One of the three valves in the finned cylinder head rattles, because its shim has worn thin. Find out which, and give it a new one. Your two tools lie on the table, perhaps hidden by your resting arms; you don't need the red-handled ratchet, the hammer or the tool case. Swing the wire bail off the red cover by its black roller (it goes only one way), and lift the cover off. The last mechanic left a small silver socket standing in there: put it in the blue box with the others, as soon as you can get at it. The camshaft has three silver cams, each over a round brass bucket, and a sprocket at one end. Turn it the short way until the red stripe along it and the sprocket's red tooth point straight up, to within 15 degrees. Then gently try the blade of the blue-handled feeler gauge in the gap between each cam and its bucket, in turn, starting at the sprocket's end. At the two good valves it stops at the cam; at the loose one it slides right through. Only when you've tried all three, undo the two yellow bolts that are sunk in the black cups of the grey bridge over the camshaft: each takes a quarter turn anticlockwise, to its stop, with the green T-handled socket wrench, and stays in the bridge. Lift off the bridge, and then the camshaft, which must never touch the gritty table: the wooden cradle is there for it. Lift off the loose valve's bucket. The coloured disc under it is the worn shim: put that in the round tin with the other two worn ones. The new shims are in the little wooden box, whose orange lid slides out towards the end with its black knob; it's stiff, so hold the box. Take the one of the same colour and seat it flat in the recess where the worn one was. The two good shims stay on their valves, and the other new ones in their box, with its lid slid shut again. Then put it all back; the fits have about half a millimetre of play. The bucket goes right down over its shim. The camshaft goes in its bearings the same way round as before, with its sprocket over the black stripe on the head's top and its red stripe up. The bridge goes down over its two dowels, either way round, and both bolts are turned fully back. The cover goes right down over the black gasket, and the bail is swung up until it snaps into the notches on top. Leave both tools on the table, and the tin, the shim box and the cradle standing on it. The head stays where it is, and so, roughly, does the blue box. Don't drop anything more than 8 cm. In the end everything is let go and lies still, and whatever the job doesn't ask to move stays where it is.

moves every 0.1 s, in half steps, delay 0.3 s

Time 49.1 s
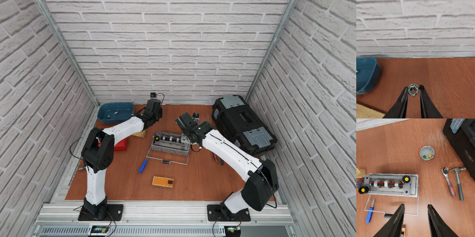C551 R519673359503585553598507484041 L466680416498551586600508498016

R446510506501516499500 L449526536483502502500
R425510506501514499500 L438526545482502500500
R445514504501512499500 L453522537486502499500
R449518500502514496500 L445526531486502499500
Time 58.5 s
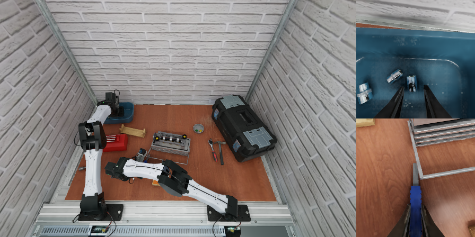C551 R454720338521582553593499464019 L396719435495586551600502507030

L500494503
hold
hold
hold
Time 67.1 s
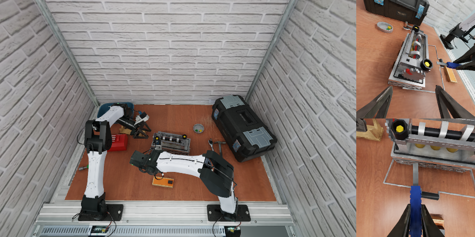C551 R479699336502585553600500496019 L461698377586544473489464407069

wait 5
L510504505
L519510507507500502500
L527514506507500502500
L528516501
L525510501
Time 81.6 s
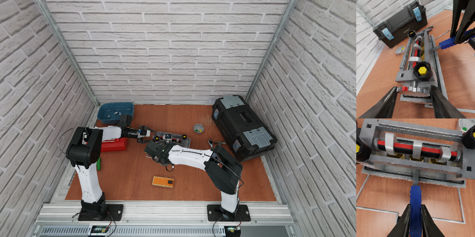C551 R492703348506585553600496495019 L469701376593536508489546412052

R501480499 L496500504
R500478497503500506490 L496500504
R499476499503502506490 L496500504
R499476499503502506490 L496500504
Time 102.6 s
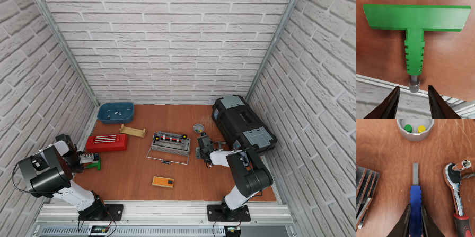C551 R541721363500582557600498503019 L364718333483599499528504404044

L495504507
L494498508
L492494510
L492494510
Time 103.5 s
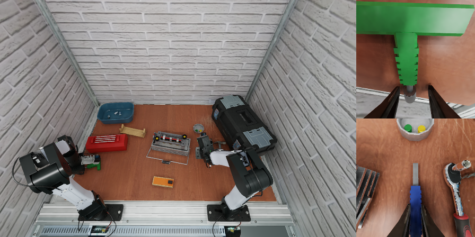C551 R541721363500582557600498503019 L365721332486599495528499404044

hold
hold
hold
hold
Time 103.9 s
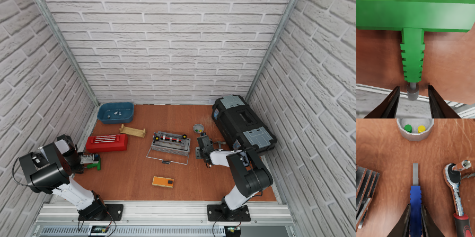C551 R541721364500582557600498503019 L364720333486599496529500404044

R500498500500500500524 L503500500501500499460
R500498500500500500524 L503500500501500499460
R500500500500500500520 L501500501500500500479
L501500501500500500482
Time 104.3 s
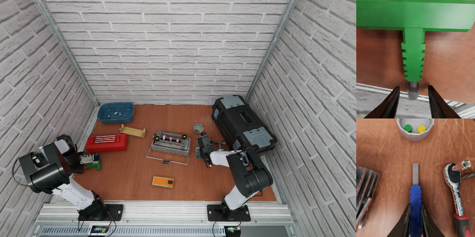C551 R541721364500582557600498503022 L364720333486599496529500404021

L500500500500500500482
L500500500500500500482
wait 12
R493484504506496503500 L497486506506500503490
R487466509511494506500 L494470511512500508490
R478430517522490512500 L488438522522500515490
R472402523532488517500 L484408530533500522490
R459388518534480520500 L489390539541500525490
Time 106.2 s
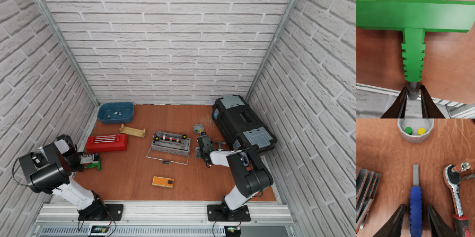C551 R541719364499581558600499503042 L364720333486599497529501404019

R448390511534470523500 L498386545545502524490
R442396501533464522500 L511394552549502518490
R435400494533458522500 L521400559553502514490
R436404485532456520500 L536412570556504506490
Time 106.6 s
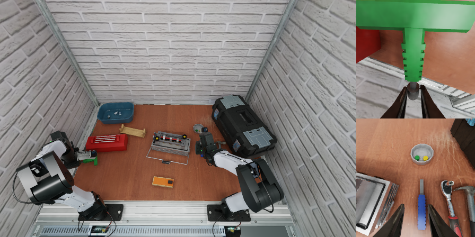C551 R538704367490571570599507508042 L362707337476596512528518406019

R432404481532452517500 L544422579559504500490
R432424475529450514500 L554438584557506492490
R429442472523450511500 L558448585555508486490
R440464476518458508500 L547456573546506485490
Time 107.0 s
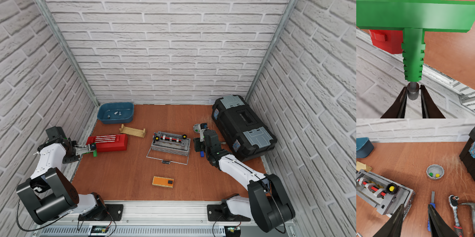C551 R529687367468555577595515528042 L367691345471589536523543413019

R439474471517456507500 L551456572545508484490
R439476469517454507500 L558454574546508483490
R442476469517456507500 L556454568543510482490
R442474466517454507500 L562454568542510478490
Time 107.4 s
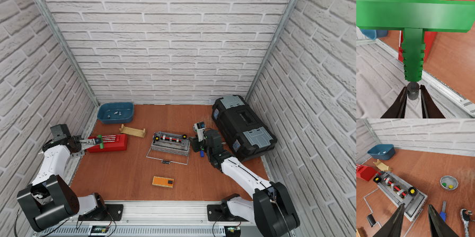C551 R523681364453548574588516545042 L375688353479584551523554419019

R441474462518452508500 L567454569542512475490
R447478462517456507500 L566458564539512478490
R447480459517454507500 L573464560537514472490
R449480455518454508500 L576466561534516469490
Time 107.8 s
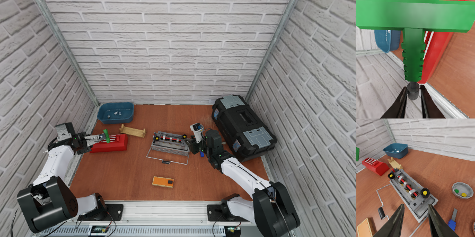C551 R516679360439544566578516561042 L384686360491578562526562426019

R453482456515456508500 L572470556531514472490
R453484454517456509500 L579474552529518469490
R453482451518454508500 L584474548529518466490
R459484454518456508500 L577472544526516469490
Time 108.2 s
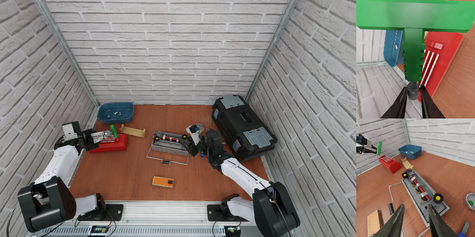C551 R510677355427539556565514575042 L395685366506572570529566430019

R460486450518454508500 L583470538524518467490
R462486446517454509500 L589466536525520464490
R467490449515458508500 L581468530522520467490
R470488446517456509500 L587468524520522466490
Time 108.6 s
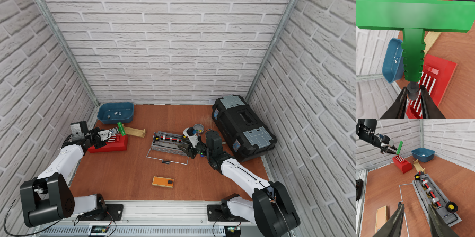C551 R505674349415532543548511587042 L408685371524565572534564431019

R470488443518456511500 L590466519519524464490
R474490448515460511500 L583466514517522468490
R480490454514464509500 L586466509516524467490
R482490459514468509500 L589466503515526465490
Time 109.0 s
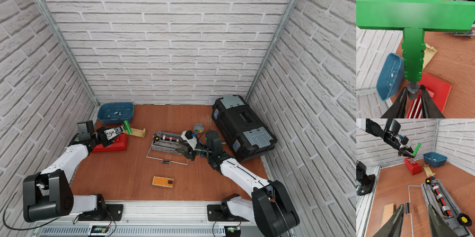C551 R501672343408526530532506595042 L420685373541558571537561430019

R485492465512474508500 L581468503514524468490
R486498475508482506500 L584468494512526468490
R484502482506486503500 L587464489512528465490
R485504486504490502500 L577466490510526469490
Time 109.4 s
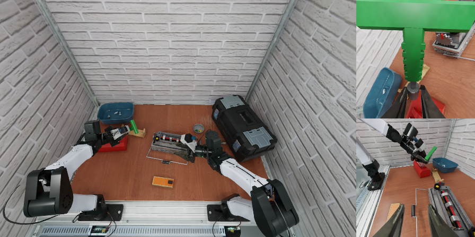C551 R499670339404521520521502598042 L431684373554551566537556426019

R485506489501490501500 L580468482509528468490
R483504491501492501500 L582466475506530468490
R485504492501492501500 L572468475507528472490
R483502493503494503500 L574468468504530469490
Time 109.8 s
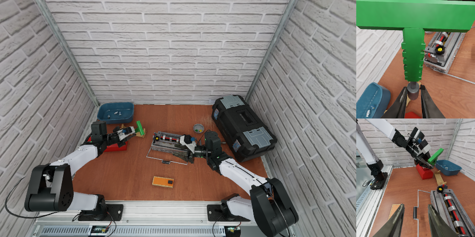C551 R498670337403520517517500599042 L443684371569544558536550421019

R483500496 L576470461502532469490
R485502498 L564474464503528473490
R486504499 L566476457500532473490
R486506499 L566478451497534473490
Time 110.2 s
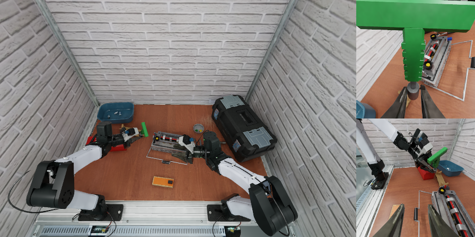C551 R496670337403519515515500599042 L455683366582535545530541414019

R486504499 L555482459498528477490
R486504499 L558492451494532478490
R484504501 L557500446490532477490
R486504499 L545498457494526481490
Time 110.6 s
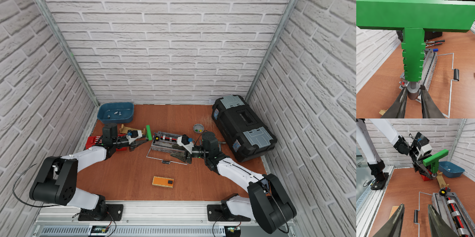C551 R495670337403519514514499599042 L463683360590529533523533408019

R484504501 L545504449490530482490
R486502502 L541500450490530482490
R486502502 L536502454491526484490
R486500502 L532502449491526484490
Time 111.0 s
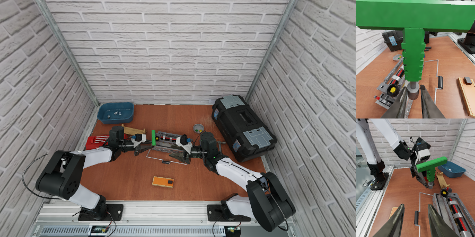C551 R494671337403519514514499599042 L472687352596524516511520403019

R486498502 L526496455494524484490
R486498502 L523492457495524486490
R487498501 L520492463496522487490
R489496502 L516490467499518487490
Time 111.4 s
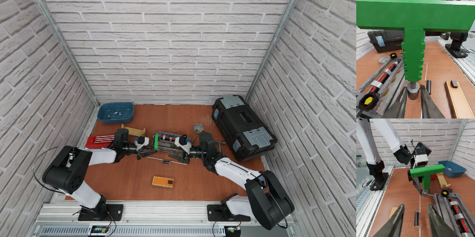C551 R493672337403519514515500599042 L476690347598521504502510401019

R489496502 L513494472502516490490
R487498501 L511496474502514493490
R486498499 L510496475502512493490
R486498499500496500500 L511498477502510493490
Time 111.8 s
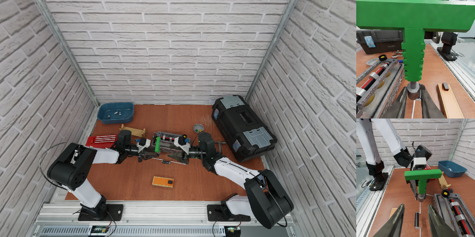C551 R492672337403519514515500599042 L479691342598516494493503400019

R487498501 L511502477500510494490
R489496502 L508498482503508494490
R489494502 L505492488506508495490
R490494501 L503490489507506493490
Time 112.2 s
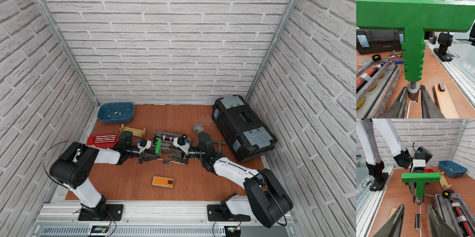C551 R491673336403520514514500599042 L480692340598516491490501400019

R490496501 L502490490509506495490
R491496502 L503490492509504495490
R493496501 L503492492509504495490
R496496501 L503492492509504495490
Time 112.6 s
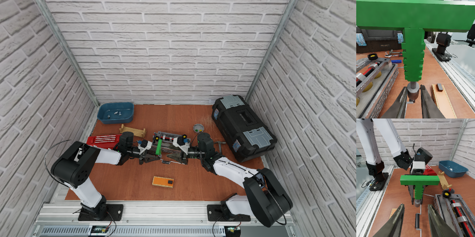C551 R491673336403520514514500599042 L481693339598515489489499401019

L502492493507504496490
L500494497
hold
hold
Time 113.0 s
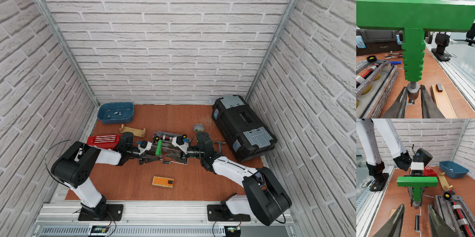C551 R490672337403520513513500599042 L481692338598514488487502401019

hold
R486498505501504501500
R473496511504508504500
R477494513504508504500
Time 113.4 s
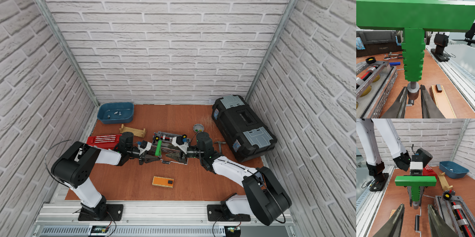C551 R490672337403520513513500599042 L481692338598514487487502401019

R477492516505508506500
R478488517505508506500
R474488513505506506500
R478492509504506504500
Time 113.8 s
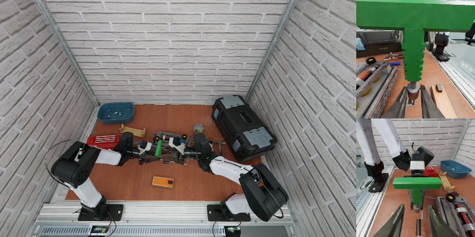C551 R486674337403520513514501599042 L481692338598514487487503401019

R483492508504504504500
R484494506
R484494506
R484494503503502503500
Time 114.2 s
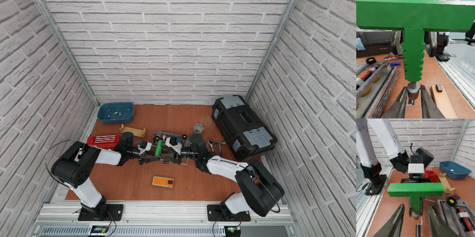C551 R482674337403519515515500599042 L481692338598514487486503401019

R490492504
R494490505
R498492507
R500492506
